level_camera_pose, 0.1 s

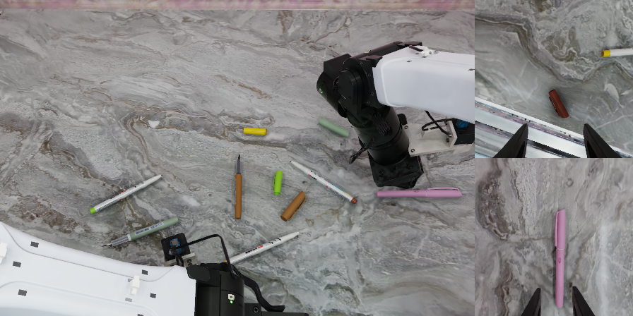R 257 665 398, 49 87 2, 4 0 -100, 29. L -57 668 170, -13 94 33, 94 1 34, 55. Camera 724, -1 84 54, 100 1 0
R564666350549587502504500400029 L486667292487594533594501534055

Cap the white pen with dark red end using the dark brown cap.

R564666350549587504510500400030 L486671293487594533594501533045
